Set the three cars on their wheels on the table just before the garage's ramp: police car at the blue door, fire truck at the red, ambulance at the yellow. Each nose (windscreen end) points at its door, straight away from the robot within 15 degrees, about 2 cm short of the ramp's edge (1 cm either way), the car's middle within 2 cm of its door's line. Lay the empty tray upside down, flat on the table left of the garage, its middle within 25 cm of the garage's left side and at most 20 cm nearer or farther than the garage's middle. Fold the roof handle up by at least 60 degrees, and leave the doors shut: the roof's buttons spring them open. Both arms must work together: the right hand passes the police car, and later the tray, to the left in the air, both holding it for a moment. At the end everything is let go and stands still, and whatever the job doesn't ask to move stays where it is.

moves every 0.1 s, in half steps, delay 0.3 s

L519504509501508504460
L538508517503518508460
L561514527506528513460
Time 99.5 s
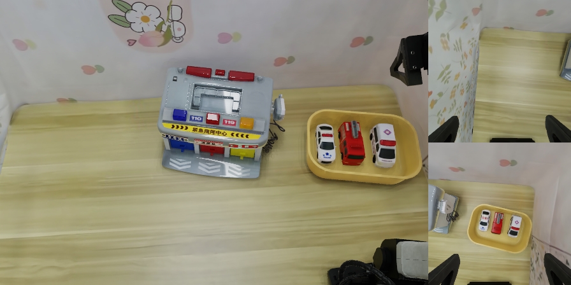C562 R580610346494588547599499514094 L402610319492589546599502513094

L570512532510532518478
L557502528514526518488
R499508496498494498460 L554496532518526519500
R499516492497486495460 L556498534519528521500
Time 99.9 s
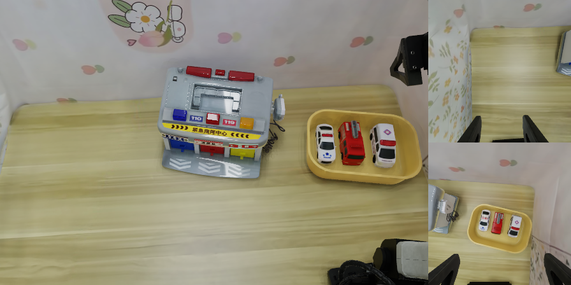C562 R580610346494588547599499514094 L410613322496589545600504501039

R499520492497484494472 L552500532518526519500
R496528485497476492491 L556500536518528519500
R494530483497468490495 L557498540520528519500
R494524483499468490500 L554496536518526519500
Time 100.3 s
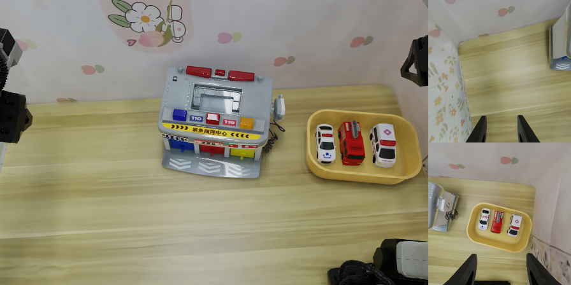C562 R580612345494590544598498517051 L423617327498587549597512481033

R494522483501464490500 L557500538516528518500
R495524481502462488500 L558506545515530520500
R495524481501466490500 L555510542514528518500
R495524481501464490500 L560518545511530520500
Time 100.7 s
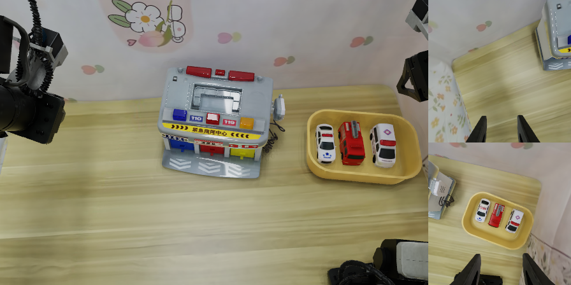C562 R580618343493592538596495529047 L432617330500585553593519468033

R495526481501462490500 L564516547513532520500
R494524483501464492500 L558512545514528518500
R495526481501462490500 L562514545513530520500
R493528481501460490500 L566512548513532520500
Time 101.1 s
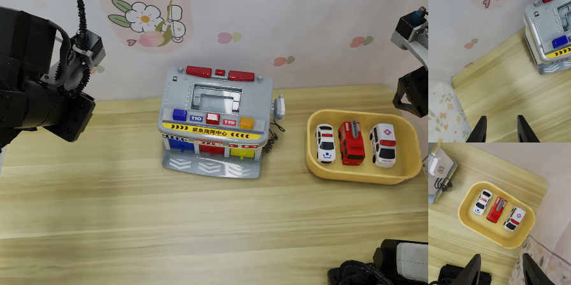C562 R579625340492594533588491547047 L444619336504582557583529453033

R493526481501464492500 L561510543514530518500
R493526481499464490500 L566510546514532518500
R495530481499462490500 L570502548518534519500
R495528481499464490500 L566500546516530516500
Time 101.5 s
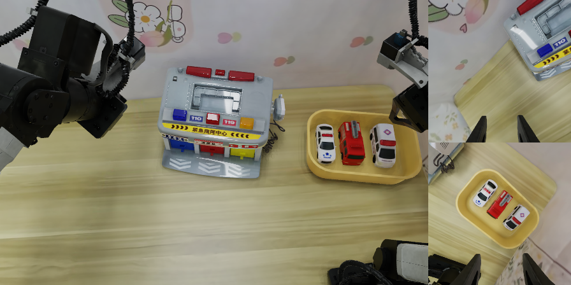C562 R579630337492595529579488560047 L454623340507581558573536441033

R497530479498464488500 L572496549518532515500
R497530479498462486500 L575488553520534515500
R497528479500464488500 L570482550520532513500
R497530479498462486500 L576486551520534513500
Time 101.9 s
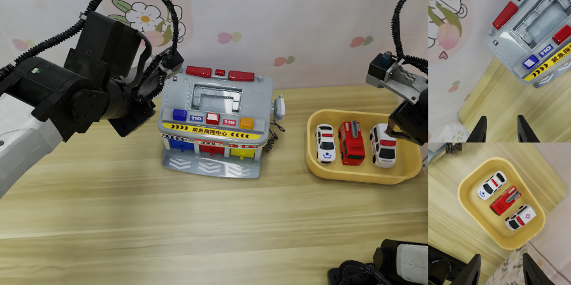C562 R579636335492596525568487572047 L464628344510581558558543430033

R497532477498460486500 L578490551518536515500
R497530479498462486500 L572490549518532513500
R497532477496462485500 L578492547518534513500
R497532477496460485500 L582494546518536515500
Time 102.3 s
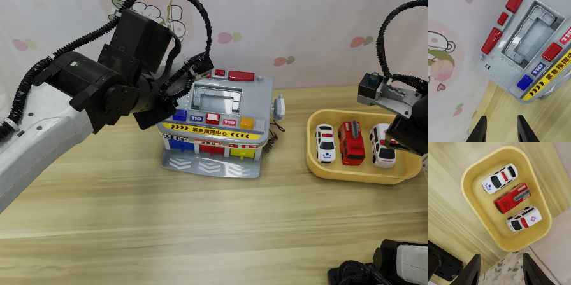C562 R578643332493598520553486584047 L476630350515579559539550423033

R497530479496464487500 L576490545516534512500
R497534477496462485500 L579504543516536512500
R499534478496462485500 L569514538514536512500
R499530478496464485500 L566516534515534510500
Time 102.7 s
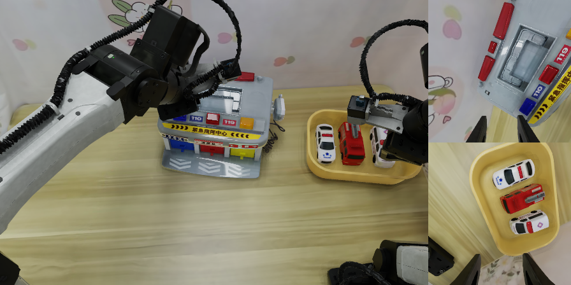C562 R578649329496599516537487592047 L487632355519578560521556420033

R500532484497472490500 L557518528513532508500
R501532490499478492500 L549512523512528504500
R501532490501484494500 L544508520512524502500
R499526494501488494500 L540512518508520501500
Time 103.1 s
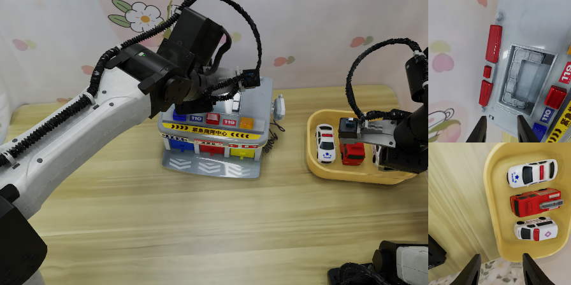C562 R577654326499599513523488597047 L493637359521578559506560420033

R499522496501490496500 L538516514506518501500
R499518496501490496500 L535520509504518501500
R499518494501492496500 L533518507504516499500
R499518492499492496500 L531518506504516499500
